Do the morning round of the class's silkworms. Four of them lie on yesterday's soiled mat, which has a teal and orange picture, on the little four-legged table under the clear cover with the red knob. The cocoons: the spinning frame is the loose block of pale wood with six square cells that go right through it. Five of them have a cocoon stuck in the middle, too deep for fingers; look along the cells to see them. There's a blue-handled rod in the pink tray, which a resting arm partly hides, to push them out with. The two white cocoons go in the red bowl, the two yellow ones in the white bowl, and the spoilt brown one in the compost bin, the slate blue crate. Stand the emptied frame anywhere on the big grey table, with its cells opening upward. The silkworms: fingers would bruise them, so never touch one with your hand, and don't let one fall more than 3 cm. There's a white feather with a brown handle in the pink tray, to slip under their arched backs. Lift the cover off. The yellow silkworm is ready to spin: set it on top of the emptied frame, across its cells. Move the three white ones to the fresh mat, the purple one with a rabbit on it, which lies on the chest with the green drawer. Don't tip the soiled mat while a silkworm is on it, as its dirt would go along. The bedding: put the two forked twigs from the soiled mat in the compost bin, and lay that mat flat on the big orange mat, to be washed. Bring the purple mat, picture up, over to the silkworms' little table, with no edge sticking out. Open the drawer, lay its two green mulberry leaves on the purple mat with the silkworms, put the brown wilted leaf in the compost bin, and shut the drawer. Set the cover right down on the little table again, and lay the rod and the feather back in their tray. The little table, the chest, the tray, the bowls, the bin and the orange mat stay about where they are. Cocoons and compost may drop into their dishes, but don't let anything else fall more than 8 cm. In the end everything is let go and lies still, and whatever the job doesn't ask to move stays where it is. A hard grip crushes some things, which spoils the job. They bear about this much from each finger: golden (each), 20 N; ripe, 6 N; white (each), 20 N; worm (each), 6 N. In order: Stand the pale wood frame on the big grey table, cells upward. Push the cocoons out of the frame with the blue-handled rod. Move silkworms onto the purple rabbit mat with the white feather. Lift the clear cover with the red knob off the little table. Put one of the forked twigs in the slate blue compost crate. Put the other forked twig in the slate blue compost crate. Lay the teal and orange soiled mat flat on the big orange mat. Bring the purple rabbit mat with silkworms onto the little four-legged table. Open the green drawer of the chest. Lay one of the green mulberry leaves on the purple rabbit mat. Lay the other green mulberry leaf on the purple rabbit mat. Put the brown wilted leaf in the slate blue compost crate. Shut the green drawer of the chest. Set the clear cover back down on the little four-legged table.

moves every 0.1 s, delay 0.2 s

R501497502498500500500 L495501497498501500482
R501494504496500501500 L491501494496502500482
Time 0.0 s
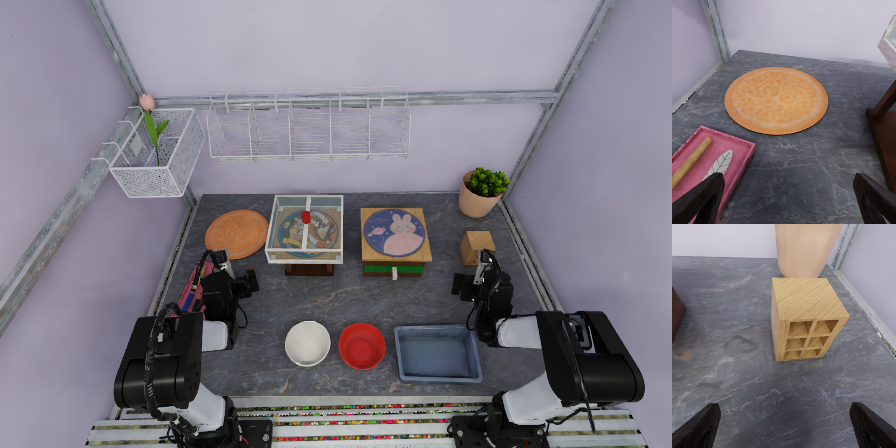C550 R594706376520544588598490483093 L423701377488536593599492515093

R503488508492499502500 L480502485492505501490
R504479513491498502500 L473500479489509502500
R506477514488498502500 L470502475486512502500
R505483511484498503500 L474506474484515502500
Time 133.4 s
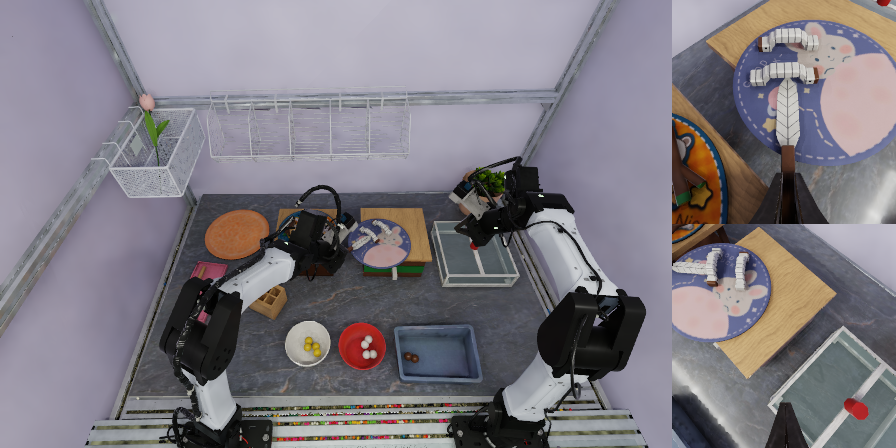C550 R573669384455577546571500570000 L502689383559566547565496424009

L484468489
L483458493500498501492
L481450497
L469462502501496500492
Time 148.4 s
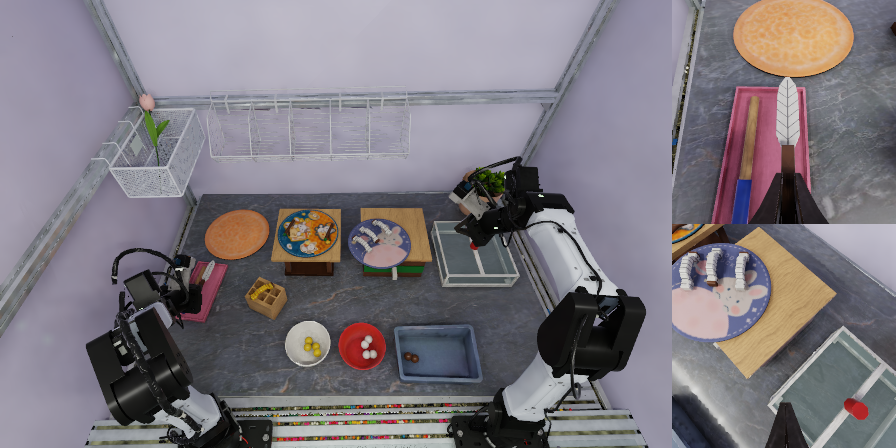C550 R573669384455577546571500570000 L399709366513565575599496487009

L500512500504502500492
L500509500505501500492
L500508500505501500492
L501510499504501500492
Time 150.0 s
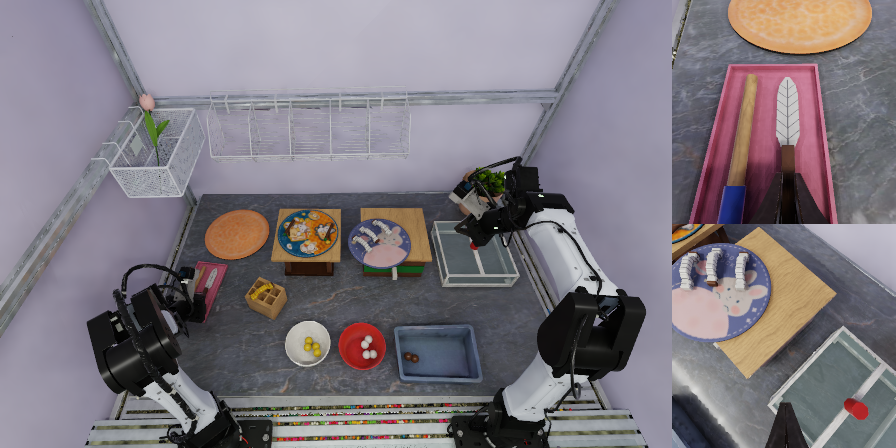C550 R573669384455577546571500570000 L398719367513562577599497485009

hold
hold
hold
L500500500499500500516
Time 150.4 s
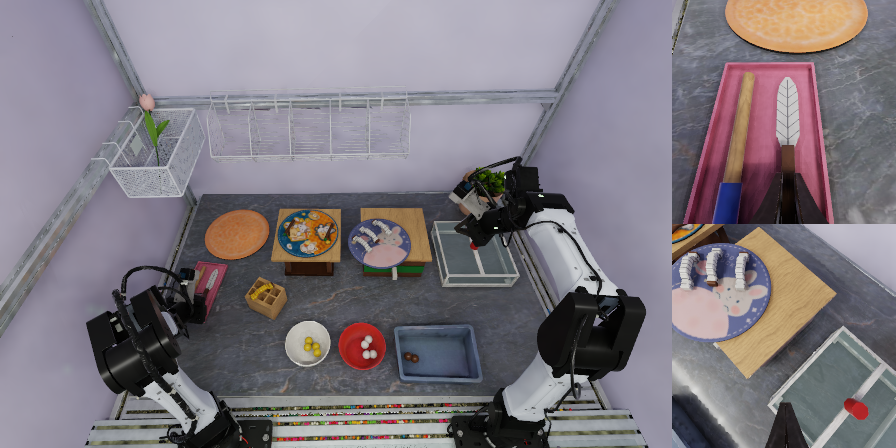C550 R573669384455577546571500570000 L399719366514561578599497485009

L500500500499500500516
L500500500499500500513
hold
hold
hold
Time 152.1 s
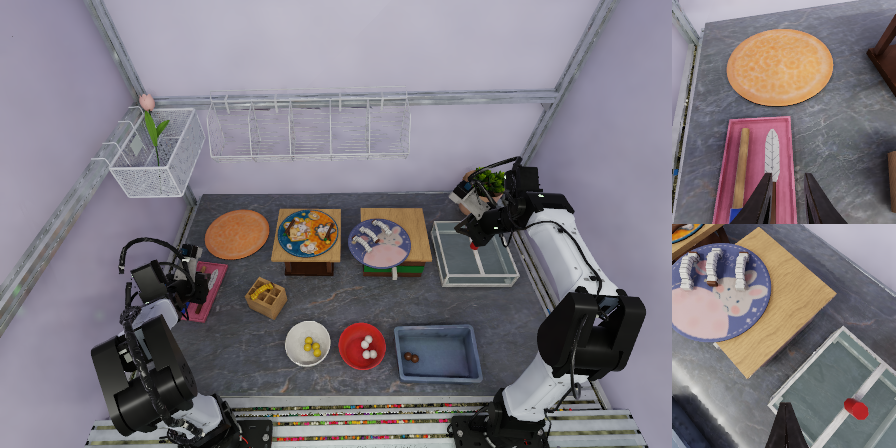C550 R573669384455577546571500570000 L409695373516560579598500480024

L532464519495494497500
L529474517495495498500
L525482515495495498500
L526489519495497499500
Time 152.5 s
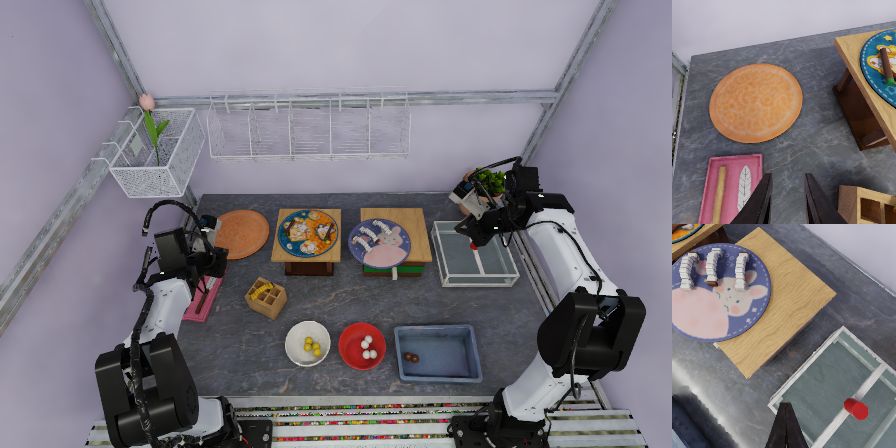C550 R573669384455577546571500570000 L423680381518561577597499478024

L528495523494499499500
L529498525494500500500
L518500518496499500500
L518500518497499500500
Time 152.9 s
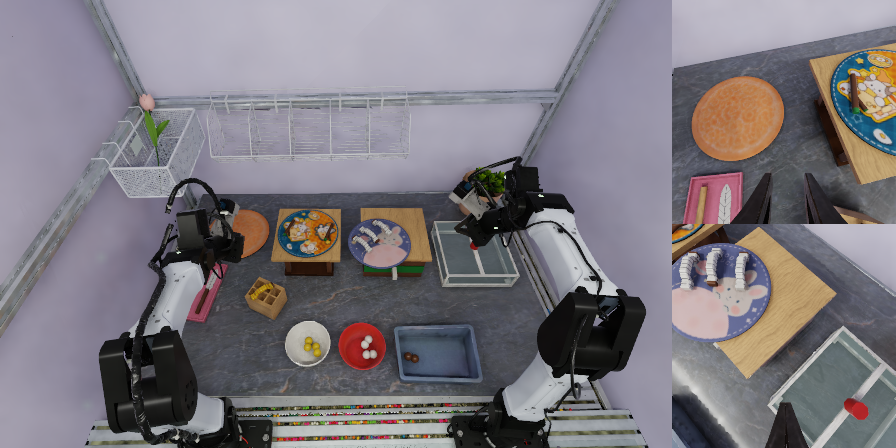C550 R573669384455577546571500570000 L434676388521564574596498474024

L522502520497500500500
L528501527497502501500
L525501523497502501500
L524501522497502501511
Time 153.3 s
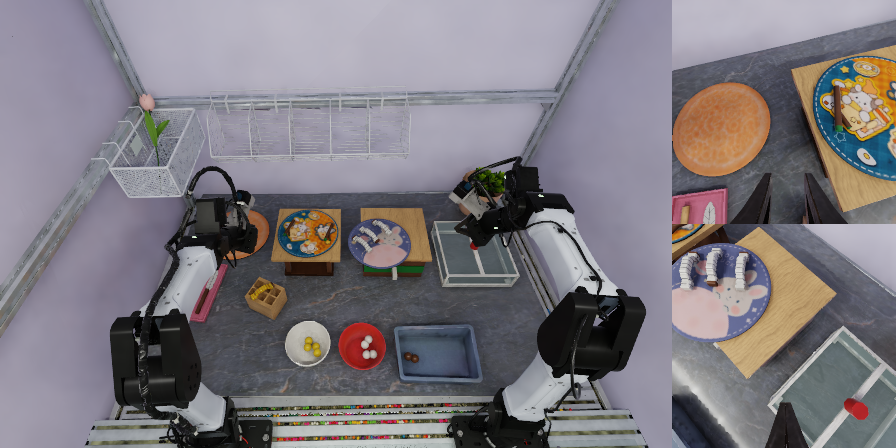C550 R573669384455577546571500570000 L443677394524567570595498469024

L525502523497502500511
L530502527497503500506
L525503522497502500500
L524507520497502501500
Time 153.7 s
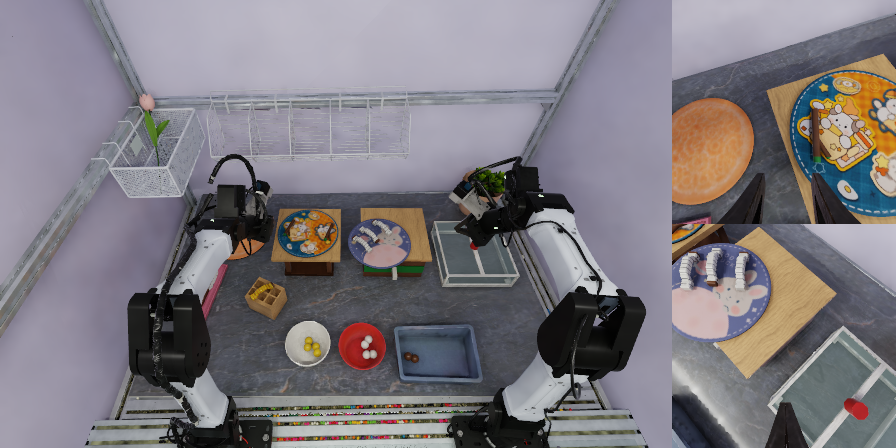C550 R573669384455577546571500570000 L452677402528569567593498463034

L522509519497501501500
L517509517497501501500
L512516511
L504519506
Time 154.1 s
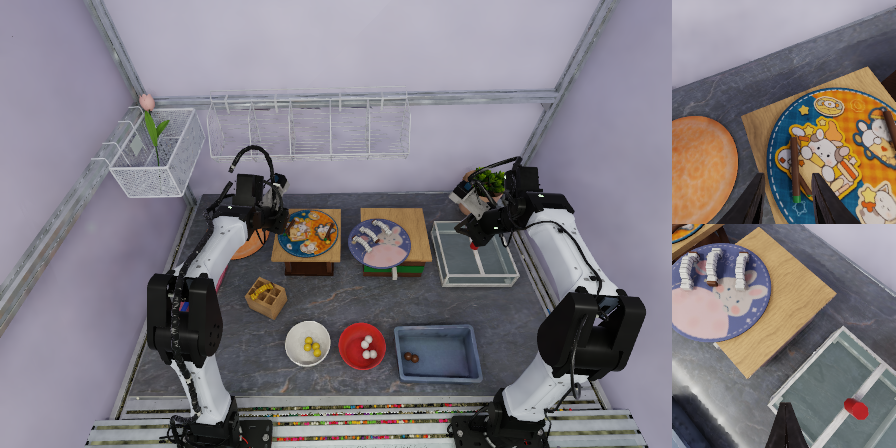C550 R573669384455577546571500570000 L461679408531571564591498458034

L501518505
L500520505
L500521505
L500520505
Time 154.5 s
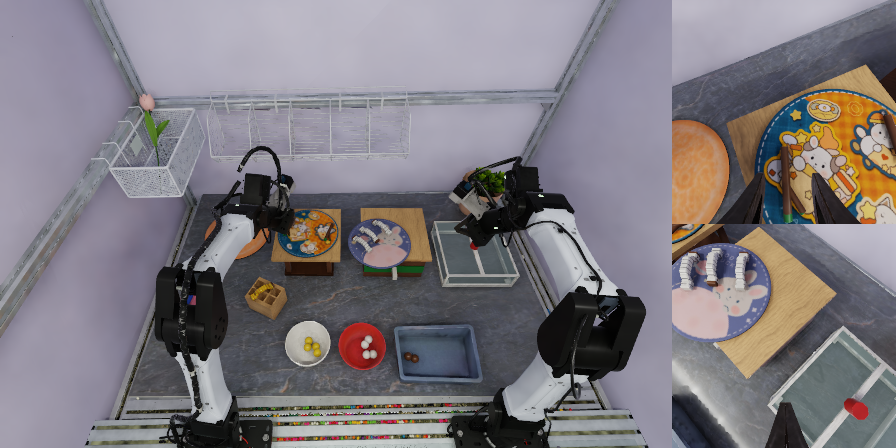C550 R573669384455577546571500570000 L462682408531572562590498457034

L500517505
L500513505
L500513505
L500514505
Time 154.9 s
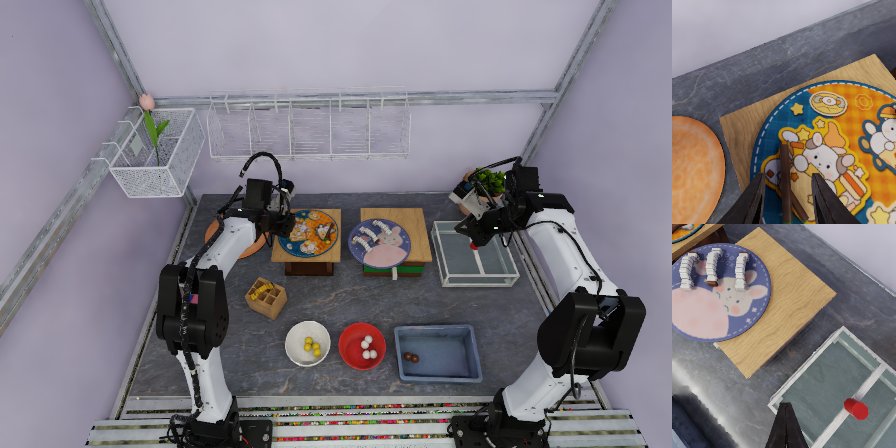C550 R573669384455577546571500570000 L462686408531572562590498457034

L500516505
L500514504
L500511504
L500509504
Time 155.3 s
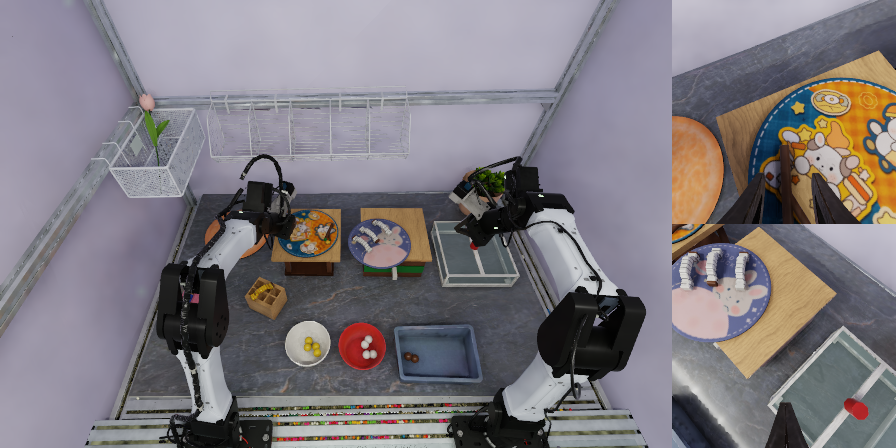C550 R573669384455577546571500570000 L462688408531572562590498457034

L500508504
L500508503
L500508502
L500505502
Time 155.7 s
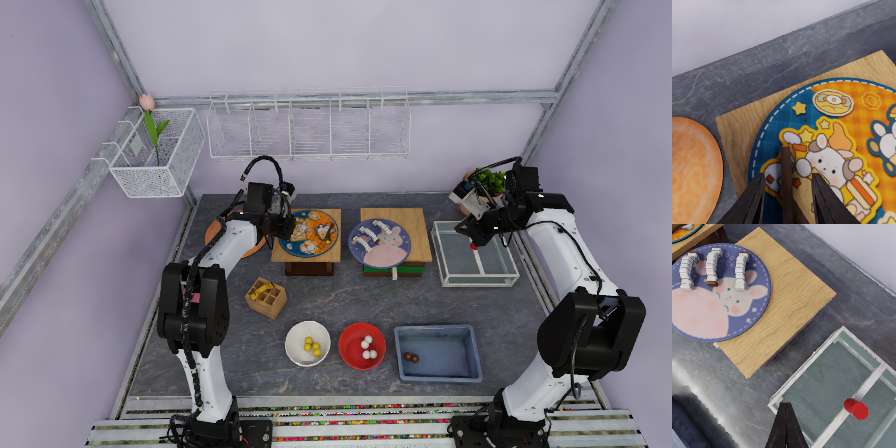C550 R573669384455577546571500570000 L462689409531572563591498458034

L500501502
hold
hold
hold
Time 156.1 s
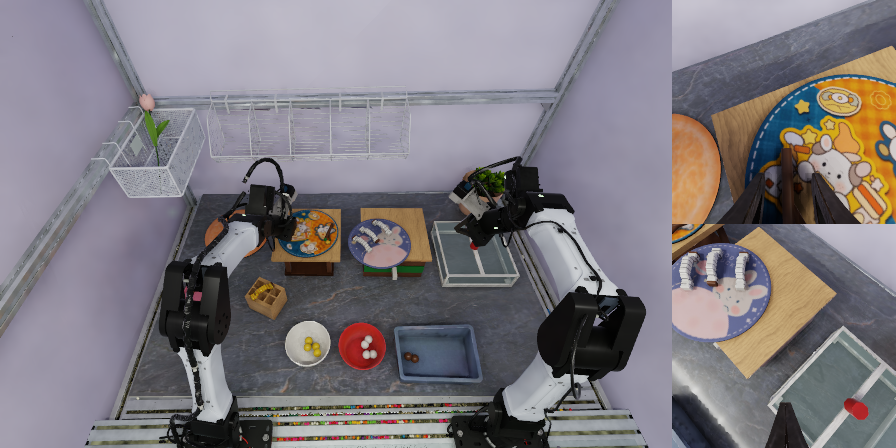C550 R573669384455577546571500570000 L462690409530572563591498459034

hold
L500501500500501500486
L500502500500501500486
L500502500500501500472
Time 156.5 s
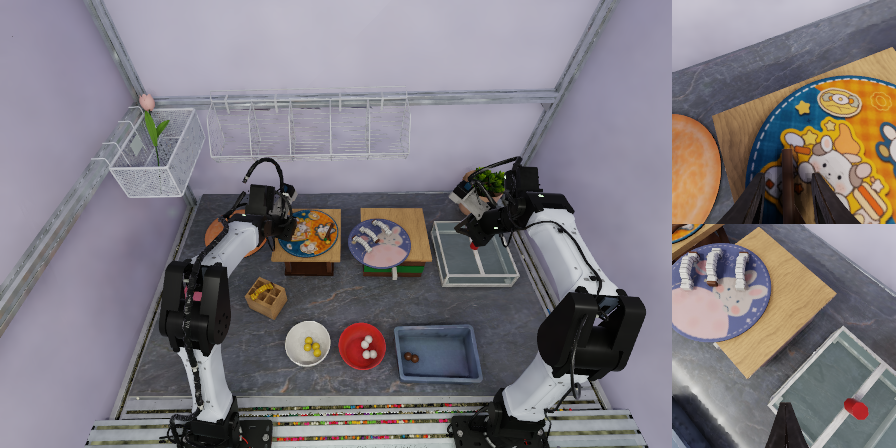C550 R573669384455577546571500570000 L462690409530572563591498460029

L500502499500501500479
L500502499500501500494
L500502499500501500495
L500502499500501500495
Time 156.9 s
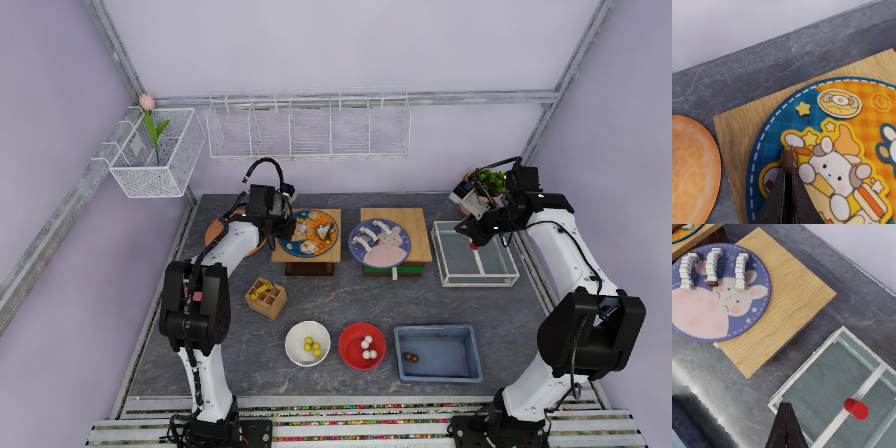C550 R573669384455577546571500570000 L462690410530572563591498460007

L500502499
L500502499
L500502498
L501494498
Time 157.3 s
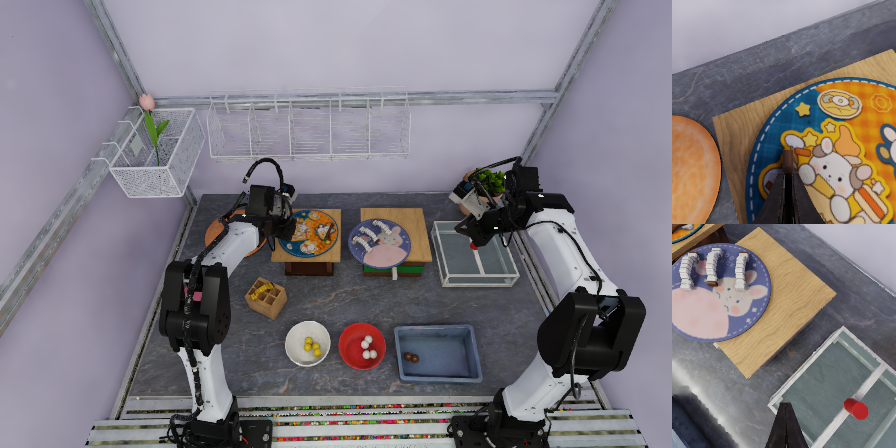C550 R573669384455577546571500570000 L462690410530571564591498459007

L501486497
L503472495
L504458494
L513454486500502500494
L522455478502503500494
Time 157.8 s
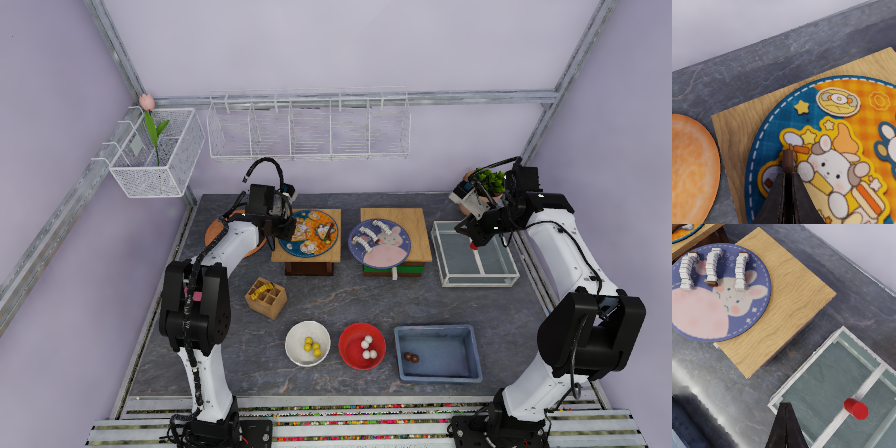C550 R573669384455577546571500570000 L462689409530573562591497459007

L530465467502504500494
L531472464502504500494
L528481462501503500494
L518485473
